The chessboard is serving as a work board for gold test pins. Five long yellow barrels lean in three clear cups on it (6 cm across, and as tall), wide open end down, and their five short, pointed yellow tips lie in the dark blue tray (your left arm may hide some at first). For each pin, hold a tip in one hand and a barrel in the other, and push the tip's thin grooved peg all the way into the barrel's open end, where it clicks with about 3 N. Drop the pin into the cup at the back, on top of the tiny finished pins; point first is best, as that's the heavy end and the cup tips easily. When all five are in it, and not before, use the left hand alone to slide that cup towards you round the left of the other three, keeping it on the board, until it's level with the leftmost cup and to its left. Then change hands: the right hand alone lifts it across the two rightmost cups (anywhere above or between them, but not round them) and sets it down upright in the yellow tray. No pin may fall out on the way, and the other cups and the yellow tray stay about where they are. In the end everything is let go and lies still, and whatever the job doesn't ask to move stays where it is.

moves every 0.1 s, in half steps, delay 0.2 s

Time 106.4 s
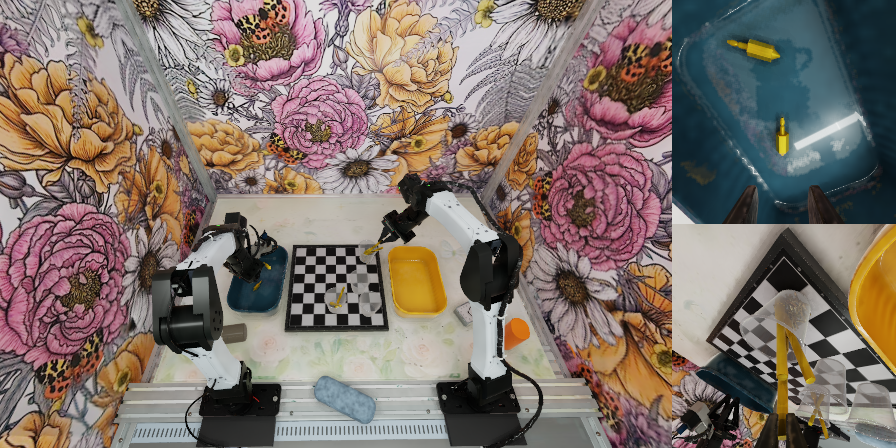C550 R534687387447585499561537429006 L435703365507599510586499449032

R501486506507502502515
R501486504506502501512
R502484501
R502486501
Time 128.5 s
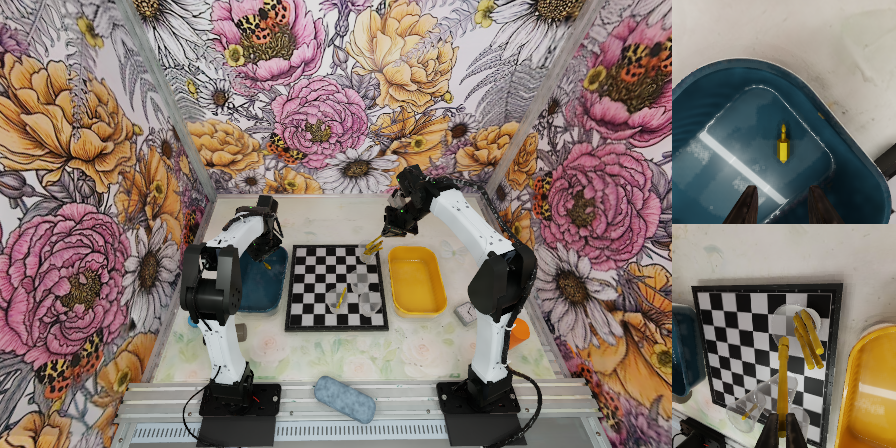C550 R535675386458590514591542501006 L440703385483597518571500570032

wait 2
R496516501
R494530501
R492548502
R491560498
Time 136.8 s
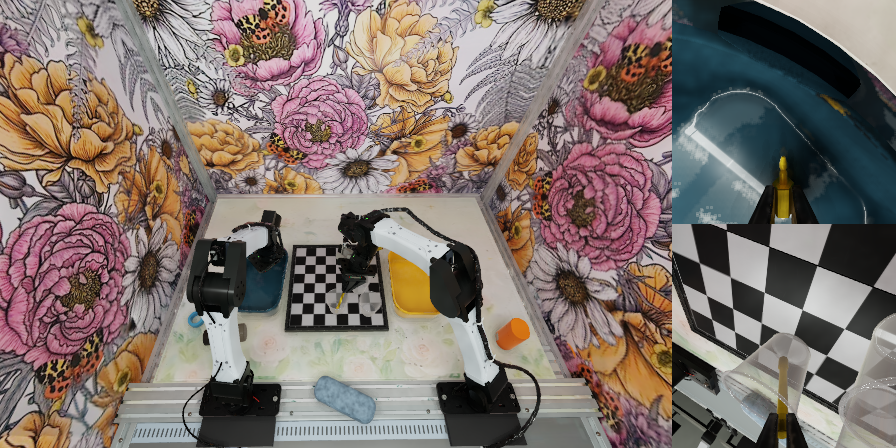C550 R505699351465586464588544520006 L440718385483597518571500570011

R501492504 L500464500
R501486504 L500436500
R501482504 L499408504
R501476506 L500386508
R501476506 L499374506506500501490
R504476507 L507398496510516500490
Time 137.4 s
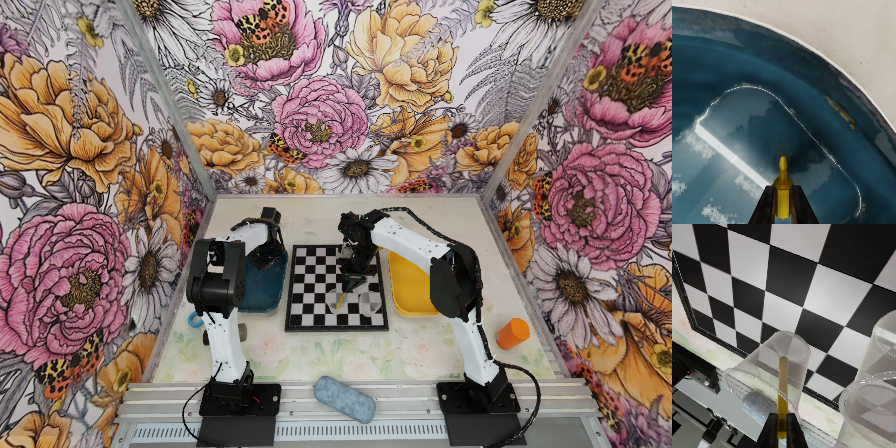C550 R505698351465586464588544520006 L440712385483597516571501570011

R505478505 L515430486514530499490
R506476507502500501494 L522454478516544498490
R505476505503502503494 L528466481518552498490
R509472504506506507494 L534466496523556494490
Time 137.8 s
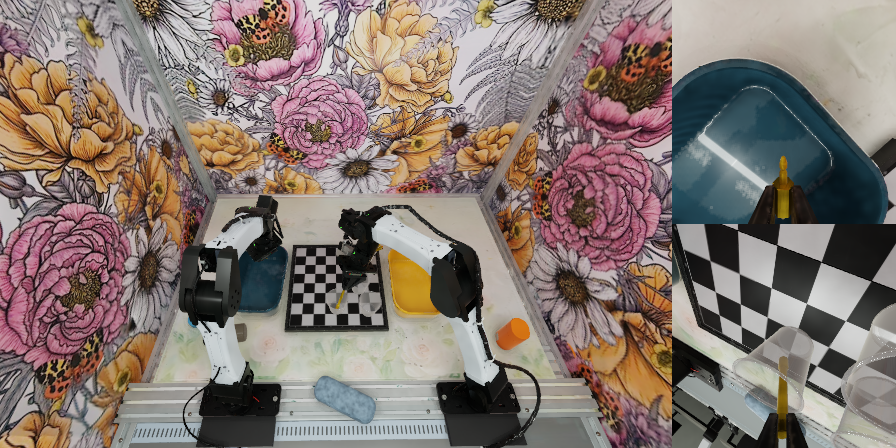C550 R506696351465586464588544520006 L441701383484597521577499564012

R511464503508508508494 L536464504527558493490
R511464502509510510494 L539462507529560493490
R508466506509512512494 L539460509531560493490
R506472507509514512494 L542460511531560493490
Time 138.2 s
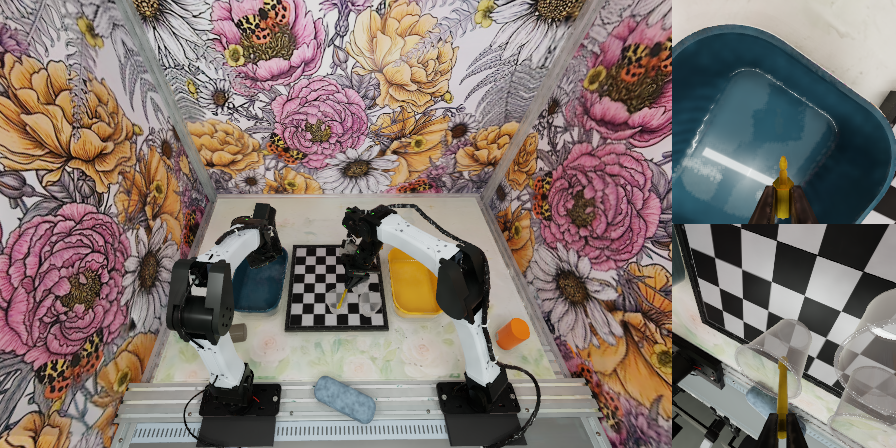C550 R508692351462586467587546519006 L444700379492595529590494543012

R506474509509514512494 L542458511533560492490
R503472512510514514494 L540458511533560492490
R501470512510514516494 L539456509533562492490
R497468513510514516494 L540456511533562492490
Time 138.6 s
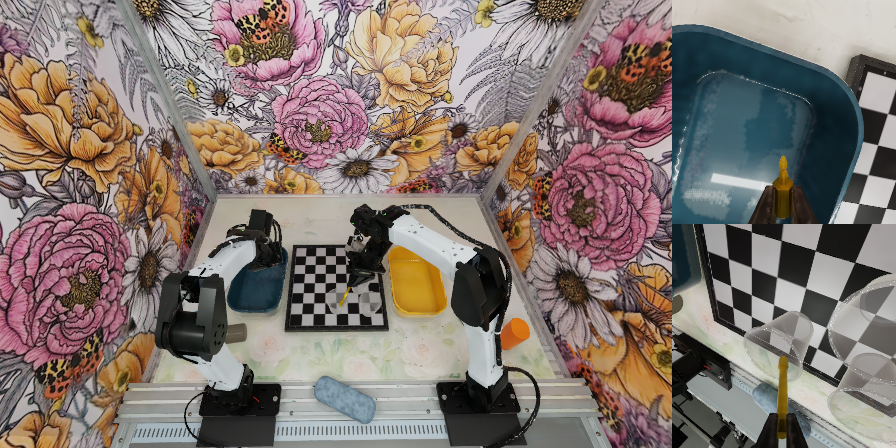C550 R510688350456585473586549516006 L448699377504592538598489517012

R496468515510514514494 L539456509535560492490
R490470517512514514494 L537456508535560492490
R490472517510514514494 L539454507535560492490
R488474519510514514494 L539452507535562492490
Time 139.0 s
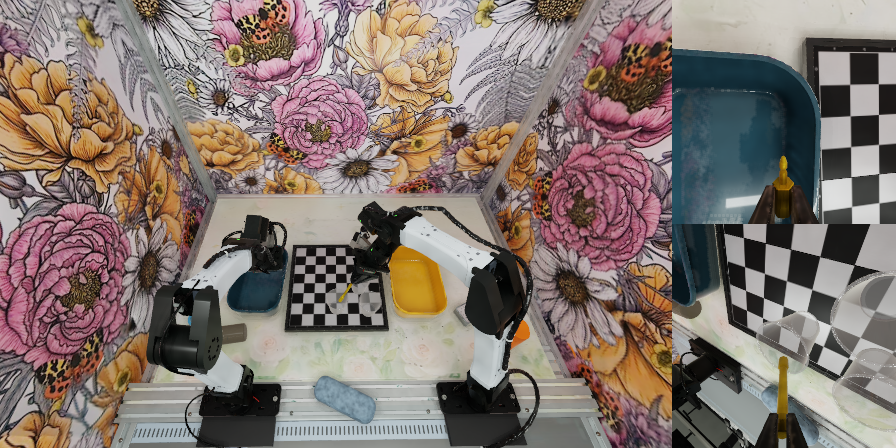C550 R511683351449584479583554513006 L452698375517589543598486489012

R485474522510514514494 L541452507537562491490
R483474523512514514494 L540452503537562491490
R481476523512516514494 L542452502536562489490
R479474524512516516494 L541450500536562489490
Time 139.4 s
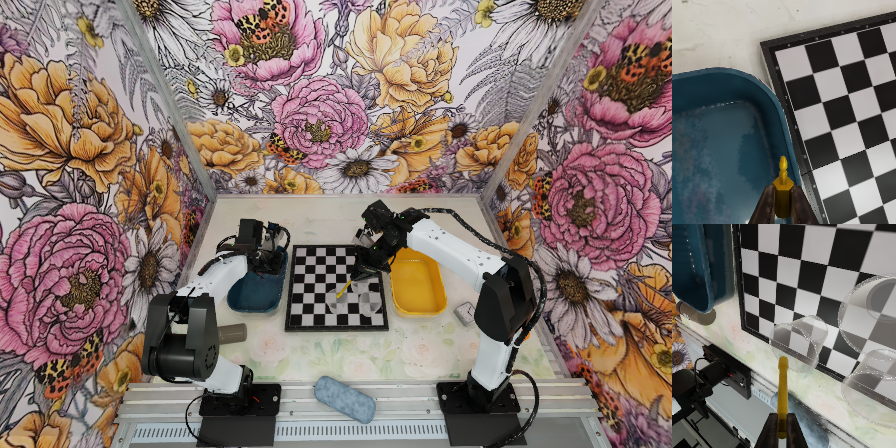C550 R510680351444582485582557510006 L456696373531584544592486463012

R479474526512516516494 L541450498536562489490
R478474528514514515494 L542452496536562489490
R477472526514514515494 L542452494536564489490
R476472526514514515494 L543454490535564490490
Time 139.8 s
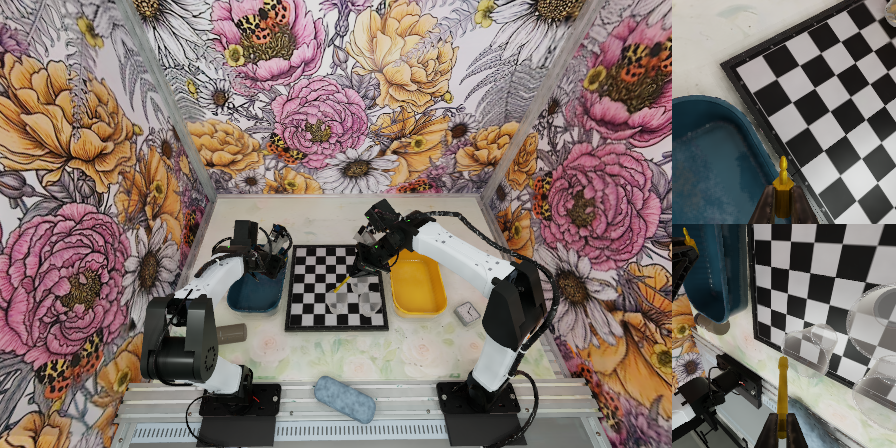C550 R509677353439579492579561506006 L460693372545579542579488439012

R476470526514514515494 L542454488535564490490
R474470527516514515494 L542454488532564488490
R473470525516514515494 L541454492532562488490
R476470526518516514494 L540454495532562486490
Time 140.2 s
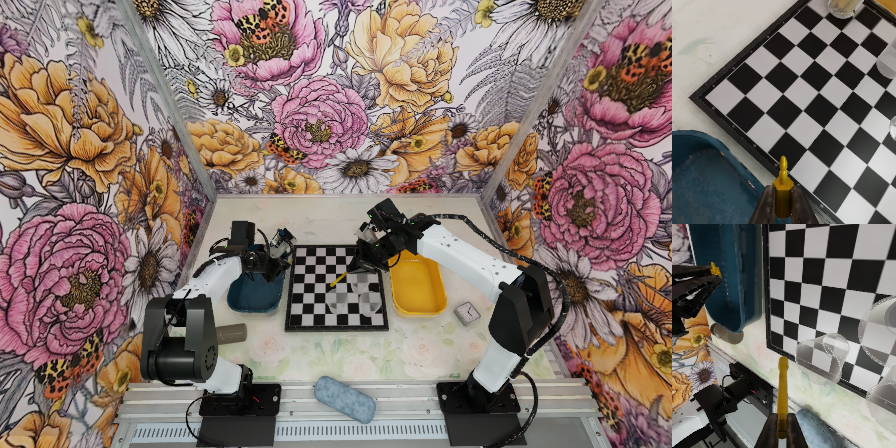C550 R507674355435576498576565503006 L464691369557574536559494419012

R476470528518516514494 L539456491532562486490
R477470532520518514494 L539456491532562486490
R475468533520518514494 L538454489530562487490
R475468533520518514494 L540452488529562485490
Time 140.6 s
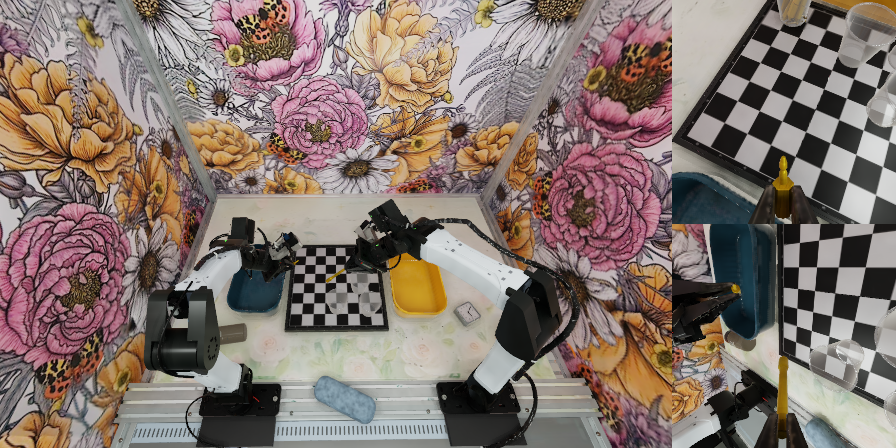C550 R505672356431572504572569501006 L468689368567570526535502406012

R475464535520518514494 L540452488527562483490
R475464535520518514494 L538454487525556484490
R476462537520518514494 L537456485521552483490
R477464534520516514494 L535458483517538484490
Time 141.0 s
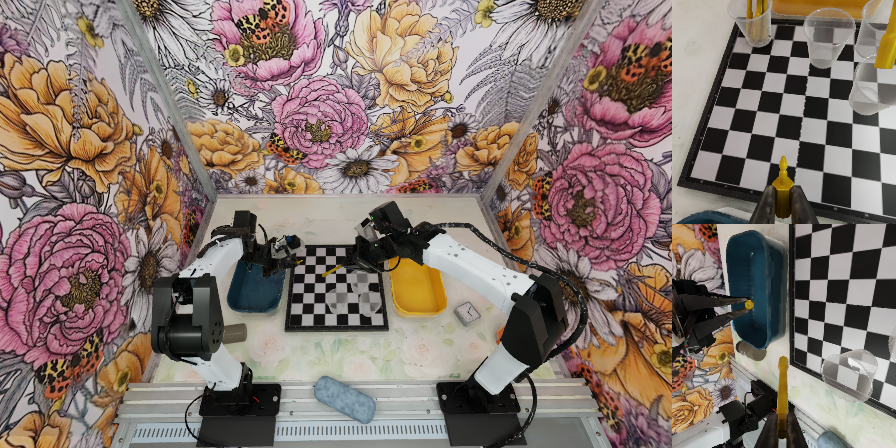C550 R503669357428569511569572499006 L471686368573567515510511401012

R479464534520516514494 L533460484510524483490
R481466531520516514494 L528464487506514484490
R480464529520516514494 L527464491506510484490
R478462530520516514494 L526462496506508484490
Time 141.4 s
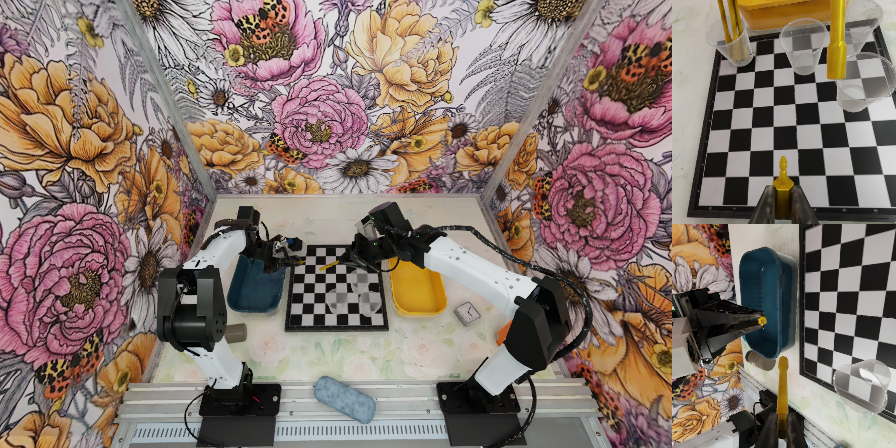C550 R502667359426566517566575498006 L473685367575566508497516401012

R481462531520514514494 L526460496506506484490
R482466529517512512494 L522460499506506484490
R488472526514508509494 L520460499507504486490
R487474524514508507494 L518460500507504486490
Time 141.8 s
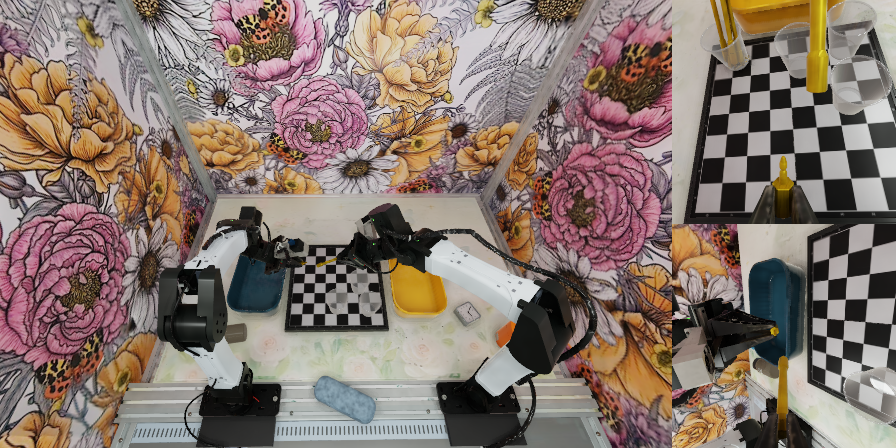C550 R500666360425563522564577498006 L474685366575566507495516401012

R489476521514506507494 L518462500507504486490
R489476521514506507494 L516462500507504486490
R490478519512504507494 L516460500506504484490
R493482514509504504494 L515462501505504486490
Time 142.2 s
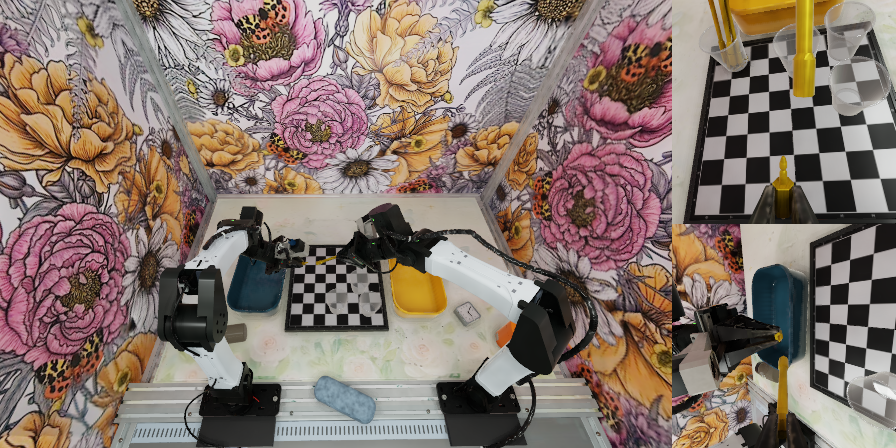C550 R500665361425561525563578498006 L475685366575565506495516401012

R496488507505502503494 L512468499505502488490
R497492505 L508480498502502493490
R499494502 L503490497
R498494500
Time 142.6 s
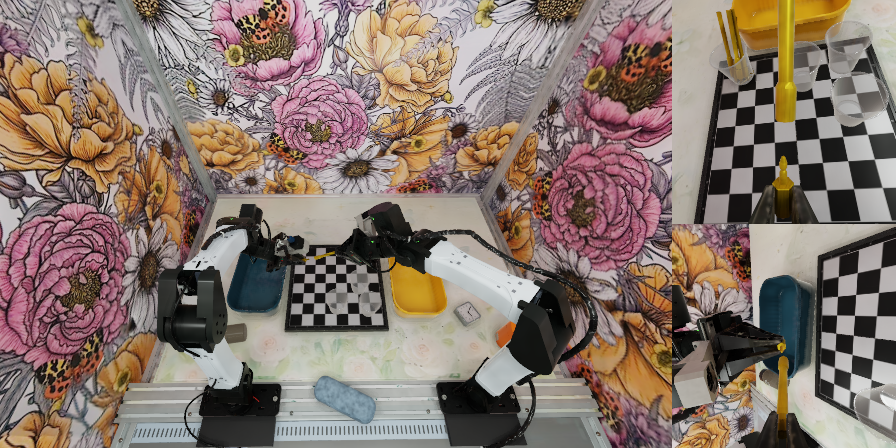C550 R499663363424559528562579500006 L476680366579561507495519402012

R500496500
R500496500 L498504500
R500496500 L499504502
R500496500 L499504502
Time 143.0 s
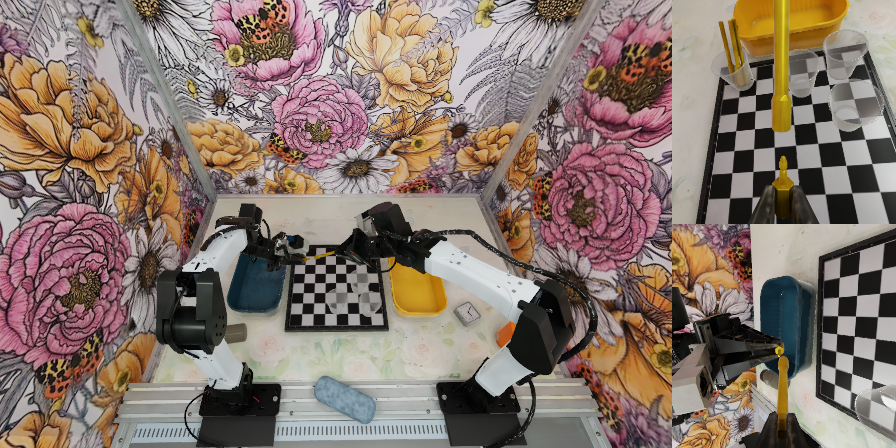C550 R499663363424559528561579500006 L477679366580560507495518402012

R500496500 L499504502
R500496500 L498506500
R500496500 L500506500
R500496500 L498506500
L498506500
L500506500
L500504500
L498506500
L498506500
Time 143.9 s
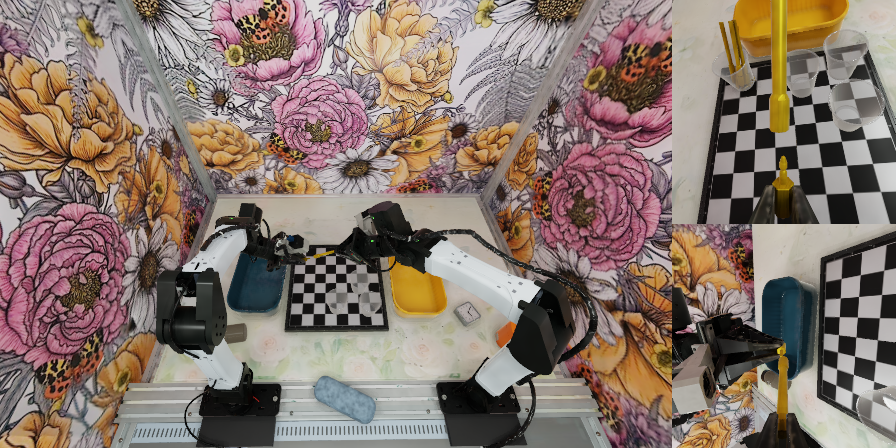C550 R499662363424559529561579500006 L477679366580560507494519402012

L505502503500500502490
L509500504
L511498503502502501490
L509496504
L505496505
L503496505
L501496506
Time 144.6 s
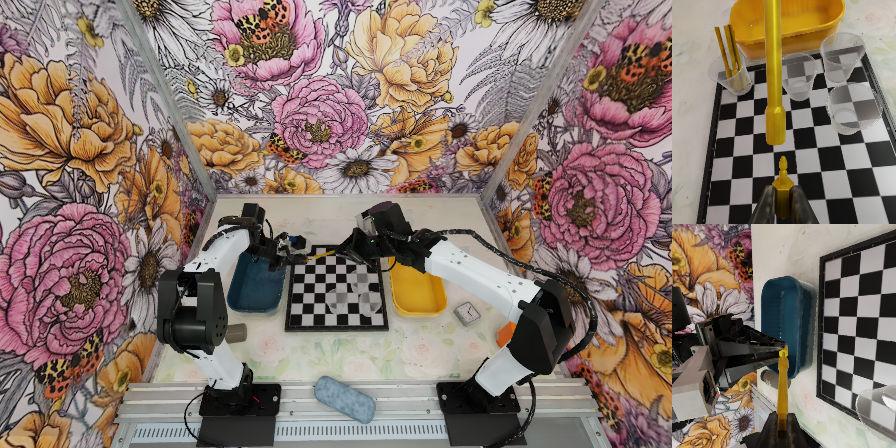C550 R499663363424559528561579500006 L479679366580560505493519402012

L499496506
L499496506
L499496506
L499496506
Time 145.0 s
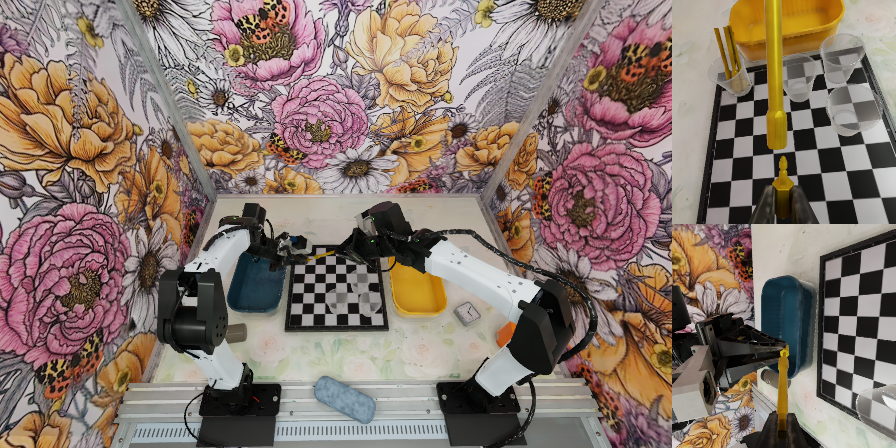C550 R499663363424559528561579500006 L479679366580560505493519402012

L499498504
hold
hold
hold
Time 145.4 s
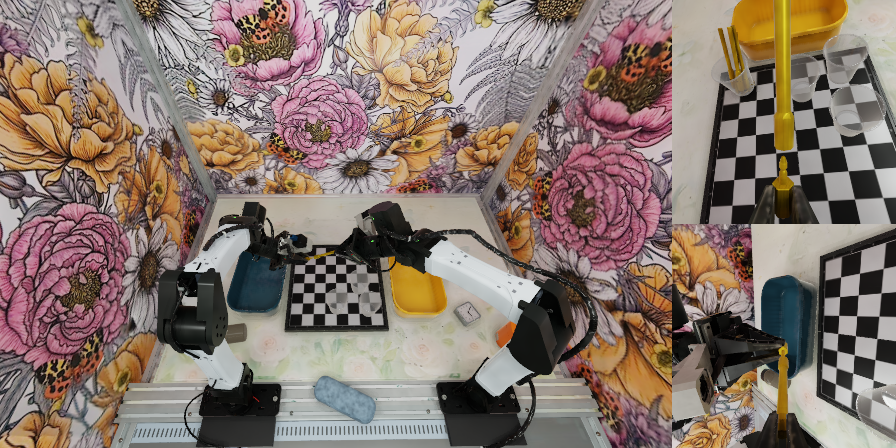C550 R499663363424559528561579500006 L479679366579560506493519402012

hold
L502498500
L503496497500498500490
L505494497
L505494497
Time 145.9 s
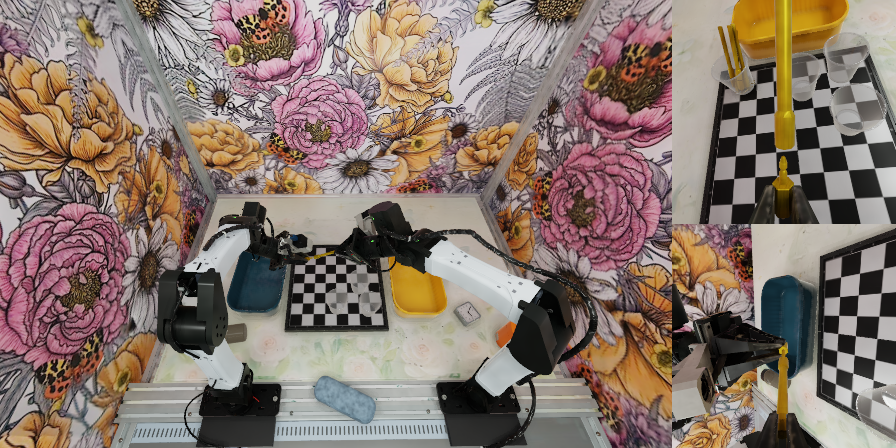C550 R499663363424559528561579500006 L479679366579561506494519402012

L505492497
L505490495
L505490495
L503490495
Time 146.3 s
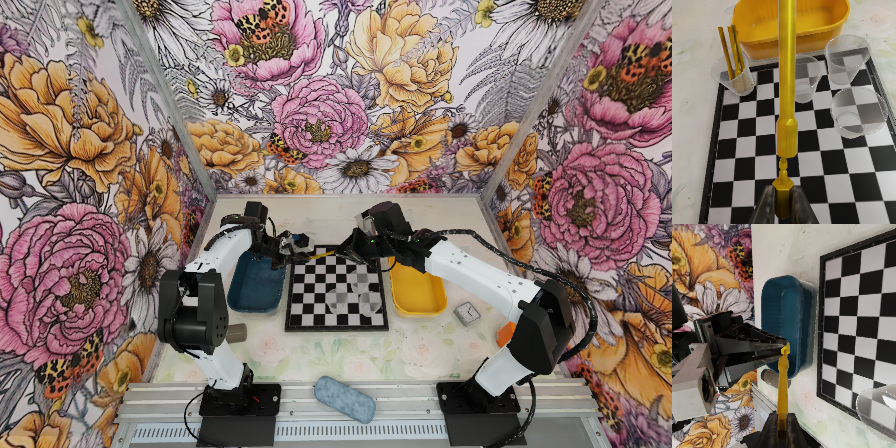C550 R499663363424559528561579500006 L480679366579561506494518402012

L501490496
L499490496
L499490496
L499492496
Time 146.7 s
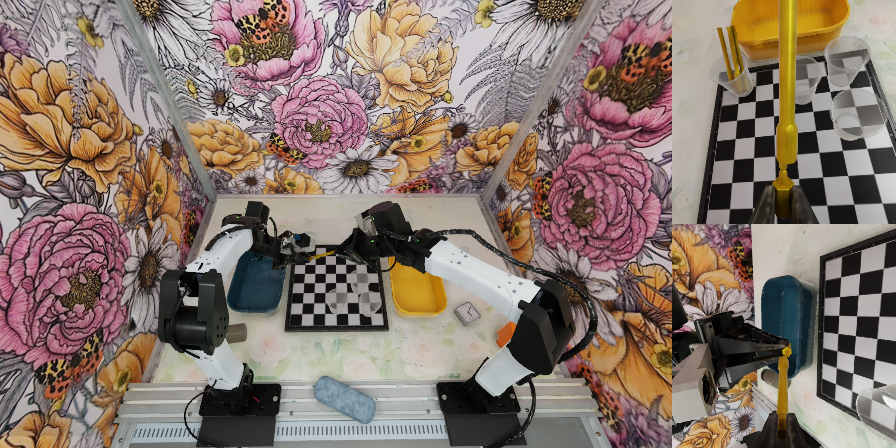C550 R499662363424559528561579500006 L480678366579561506494518402012

L499496496
hold
hold
L500504498
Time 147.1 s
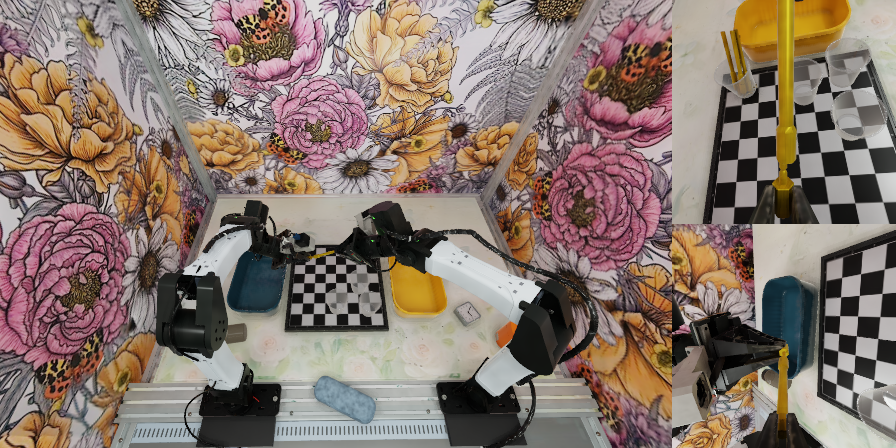C550 R499662363424559528561579500006 L480677366579561507494519402012

hold
hold
L500504498
hold
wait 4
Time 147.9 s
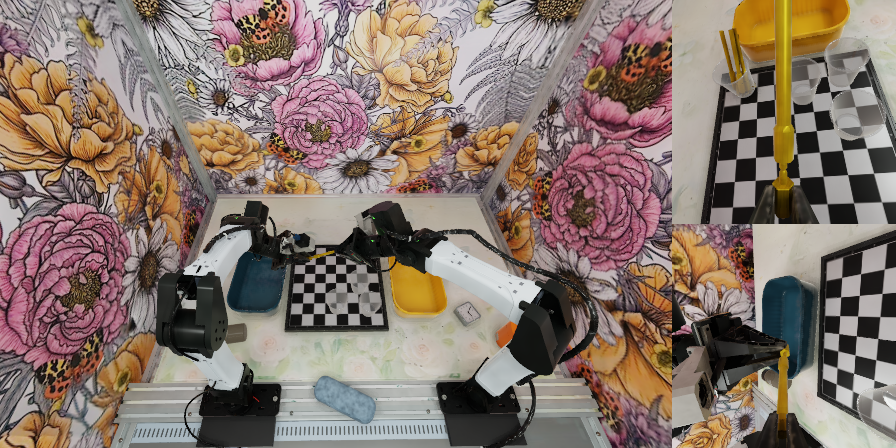C550 R499662363424558528561579500006 L480677366579561507494519402012

L500498498
L498498499500500502490
L500498498
L501496498
L501494498
L503494497
L505492497
L505492497
L505492497
L504494499
L504496499
L502496500
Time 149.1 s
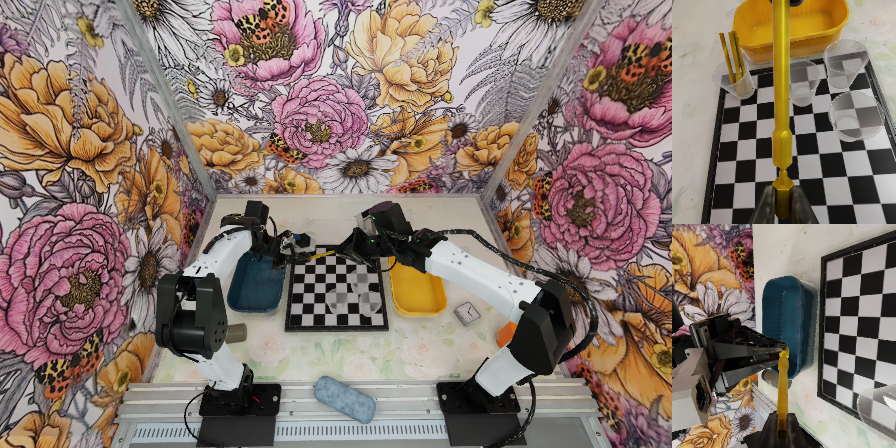C550 R499662363424559528561579500006 L481677366579561507494519402012

L502496500
L502496500
hold
hold
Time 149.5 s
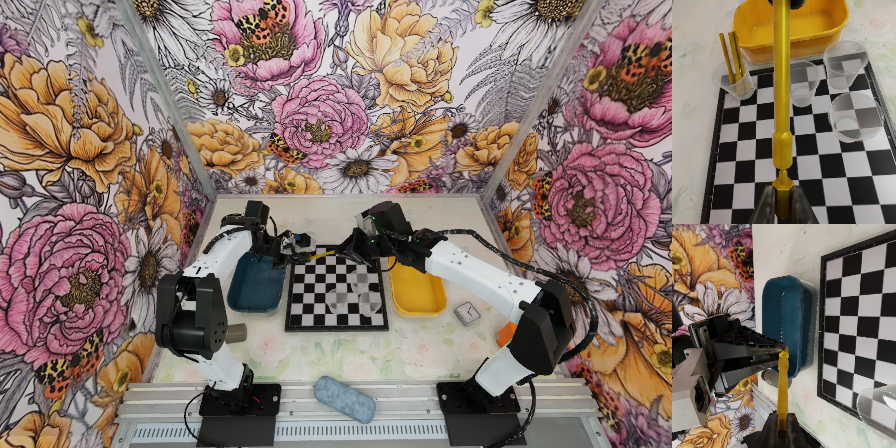C550 R499662362424559528561579500006 L481677366579561507494519402012

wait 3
L504496499
L508494498
L512490497
L514490497
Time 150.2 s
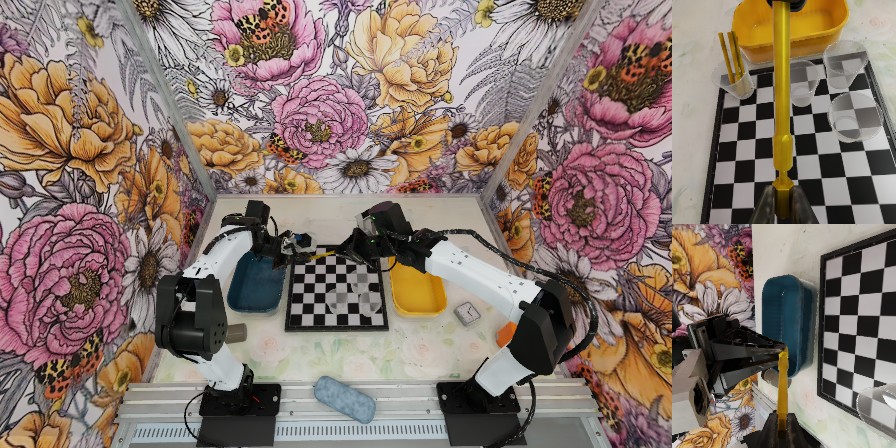C550 R499662362424559528561579500006 L481676365578562507494519402012

L514488499
L516486498
L518484498
L518484498
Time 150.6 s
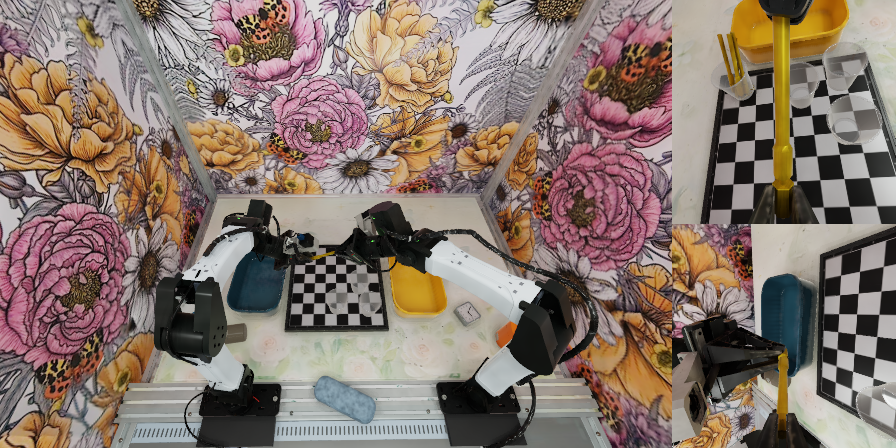C550 R499662362424559528561579500006 L483676365577563508495518402012

L514486499
L514486499
L514488499501502494490
L514488497501504494490
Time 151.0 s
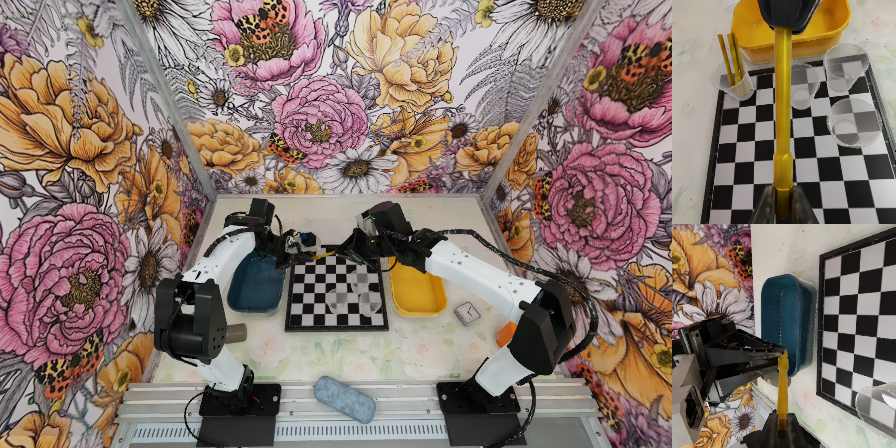C550 R499662362424559528561579500006 L483675365576564508496518402012

L514486497502504493520
L512486497502504493520
L512488497502504493516
R500504498 L499494504
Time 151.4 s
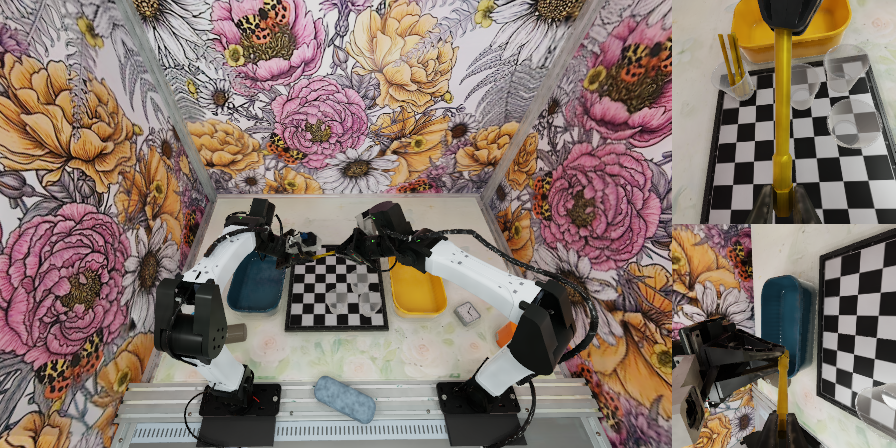C550 R499662363424558529561579501006 L485674364577563507494518402029

R501506498 L492502508
R501506496 L492504508
R501506496 L471508507
R501506496 L449510508
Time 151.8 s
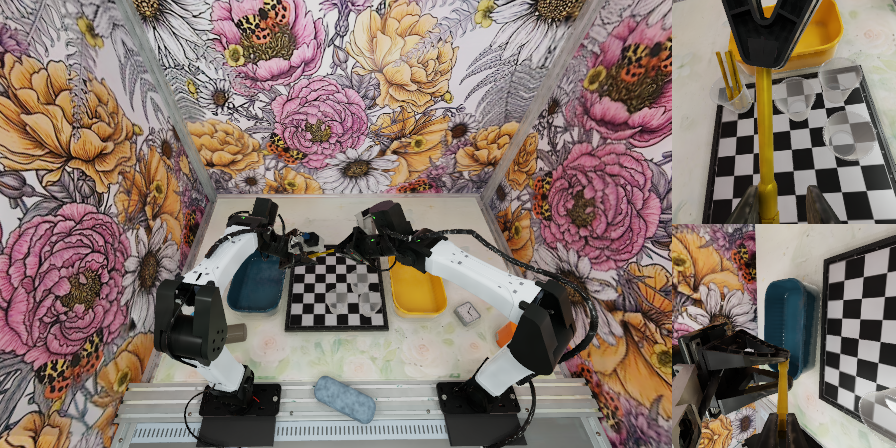C550 R499662363424558529560580501006 L486673364579561506493519402030

R521510511498498490494 L439516519496498501540
R540514529496498483494 L443520526494500501540
R558514546496498474494 L490528535485500499536
R569508555495496472494 L528534539479498497516
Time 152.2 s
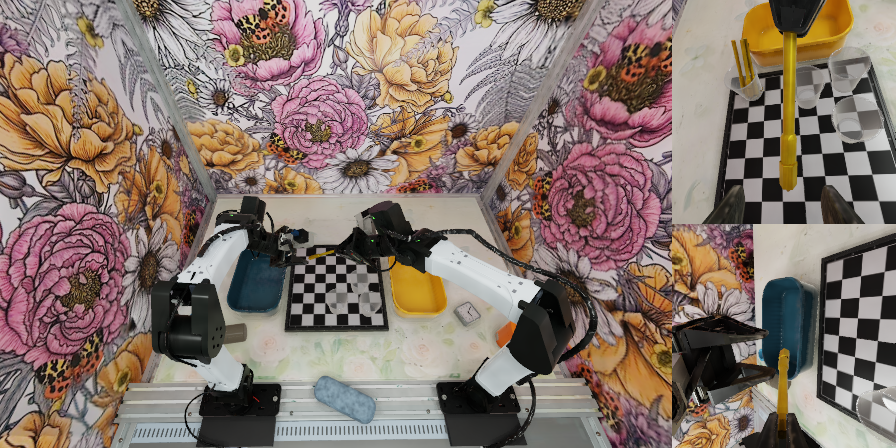C550 R500664364426561528564577501006 L478672368579561511497522402068

R568508543495492472494 L553530539478496495509
R568514535493490471494 L565526546478492495500
R569520531491490469494 L565522554478488493500
R567520529491490469494 L561524557478486495500
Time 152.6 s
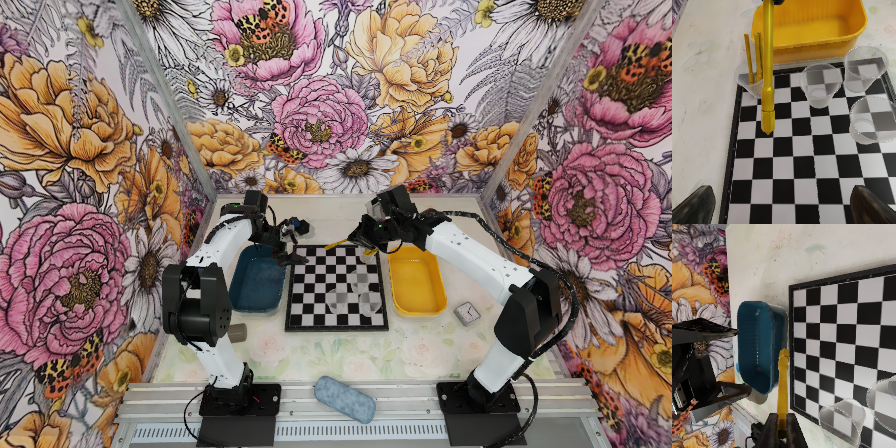C550 R511665376435570530573568500006 L483674374580560508499515401084

R572524532491490469494 L562526559478486495500
R573528532490492467494 L562528559478486495500
R571530530491492469494 L559528558478486495500
R555524514490494476494 L541528542483488498500
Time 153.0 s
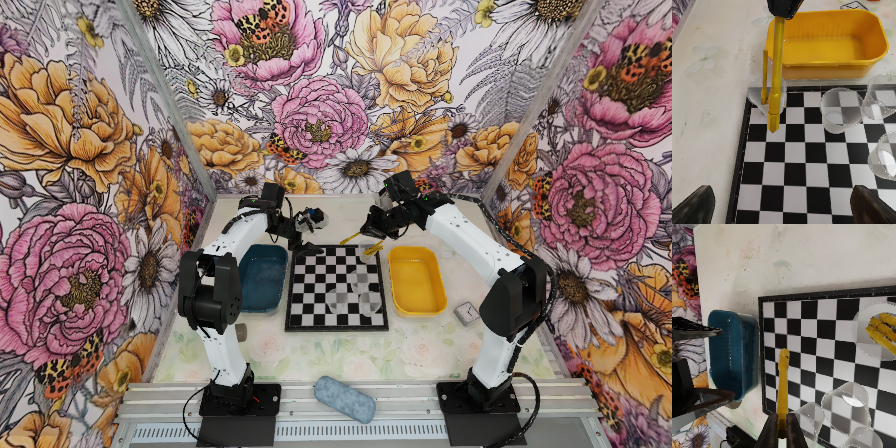C550 R520667385445579527582557501006 L493674383581558508504508400084

R547522505491494480494 L522526523487492499500
R540518503491496481494 L507524513490494502500
R537514508494496483494 L504522509494496501500
R535514508492498485494 L504524507495498503500
